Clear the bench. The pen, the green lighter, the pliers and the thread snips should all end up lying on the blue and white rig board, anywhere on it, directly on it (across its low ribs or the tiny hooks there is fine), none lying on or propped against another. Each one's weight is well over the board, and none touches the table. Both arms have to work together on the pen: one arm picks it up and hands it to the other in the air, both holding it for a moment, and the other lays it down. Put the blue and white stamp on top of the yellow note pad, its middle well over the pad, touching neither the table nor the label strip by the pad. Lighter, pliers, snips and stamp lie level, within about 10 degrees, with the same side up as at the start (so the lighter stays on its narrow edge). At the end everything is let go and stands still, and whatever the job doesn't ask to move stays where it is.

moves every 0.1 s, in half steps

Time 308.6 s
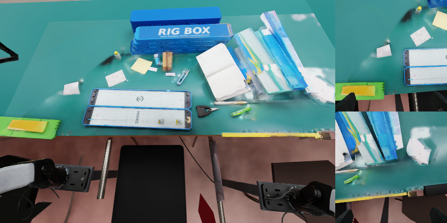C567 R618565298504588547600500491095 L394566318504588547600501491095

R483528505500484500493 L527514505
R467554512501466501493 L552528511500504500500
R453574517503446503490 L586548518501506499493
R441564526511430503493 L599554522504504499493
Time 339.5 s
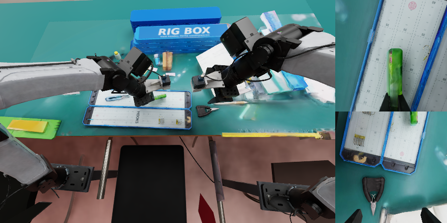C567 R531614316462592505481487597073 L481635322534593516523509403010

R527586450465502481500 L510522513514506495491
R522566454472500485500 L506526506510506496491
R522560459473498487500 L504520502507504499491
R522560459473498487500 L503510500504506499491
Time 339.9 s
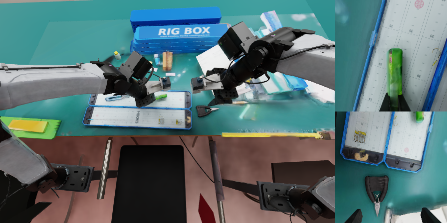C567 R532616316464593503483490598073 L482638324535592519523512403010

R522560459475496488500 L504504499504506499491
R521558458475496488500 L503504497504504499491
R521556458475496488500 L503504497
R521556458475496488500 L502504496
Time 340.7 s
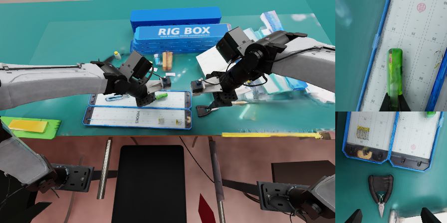C567 R533619314466594500483494598073 L482638325535591521523513404010

R513532471485496493500 L499506493
R506512483493496498500 L500506492
R503500492 L499506493
R500500494 L499506493
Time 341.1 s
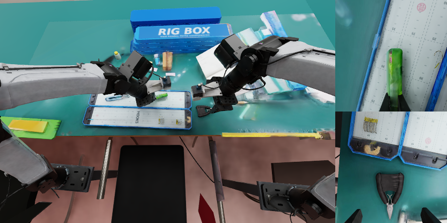C567 R535624311470595493483501599073 L482638325535591521523513404010

R497498494 L500506492
R497498494 L500506492
R499498496 L499506493
R499498496 L499506493
R499498496 L500506492
R499498496 L500506492
R499498496 L499506493
R499498496 L500506492
R497498494 L500506492
R497496497 L500506492
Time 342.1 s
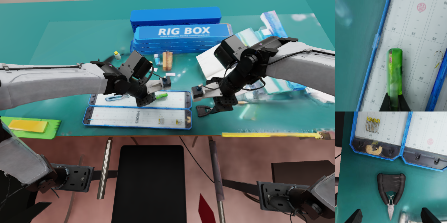C567 R534624310469595492482502598073 L482638325535591521523513404010

R499496499 L499506493
R499494501 L500506492
R499496501 L499504493
R499494501 L499506493
R497496500 L499508493
R497494500 L499512493
R499494501 L499514493
R499494501 L499514493
R499496501 L499514493
R497496500 L499514493
R499496501 L499514493
R499494501 L499514493
R499496501 L499514493
R499494501 L499514493
R499494501 L499514493
R499494501 L499514493
R499496501 L499514493
R499496501 L499514493
R497496500 L499514493
R497494500 L499514493
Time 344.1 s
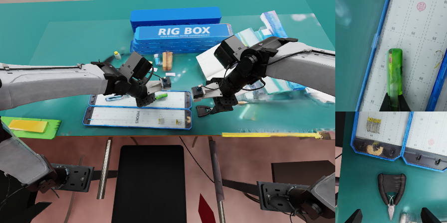C567 R534624310469595492481502598073 L482638325535591521523514404010

R499496501 L499514493
R499496501 L499514493
R499494501 L499514493
R499496501 L499514493
R499496501 L499514493
R499496501 L499514493
R499496501 L499514493
R499496501 L499514493
R499496501 L499514493
R499496501 L499514493
R500496500 L499514493
R500496500 L499514493
R500496500 L499514493
R500496500 L499502493500504500517
R500496500 L499492493500504500517
R500496500 L499490493500504500531
R500496500 L499486493500504500518
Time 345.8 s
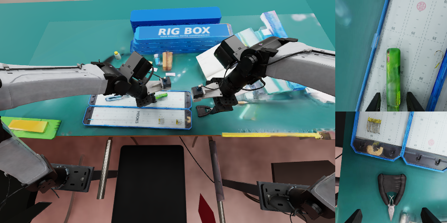C567 R534624310469595492481502598073 L482638325535591521523513404038

L500452492500504500510
L502420493
L506376506503492494500
L507344519507480490500
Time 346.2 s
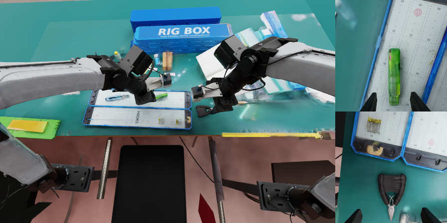C567 R534624310469595492481502598073 L483631325534592521524513404043

L502368542509458486500
L494410561507442485500
L487464570503428483500
L487490573503422483500
